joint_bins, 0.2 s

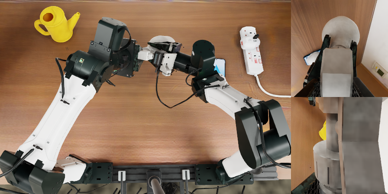R joints 19 98 49 38 -44 -51, 389 15 212, 43 89 -15, 71 -23 67, 36. L joints -25 84 82 -47 13 -105, 343 54 276, 49 -47 -73, 80 -8 59, 26. Camera 4 33 929, 30 0 -95, 0 -100 0

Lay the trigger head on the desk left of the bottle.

128 128 128 128 128 128 0 128 128 128 127 128 128 0
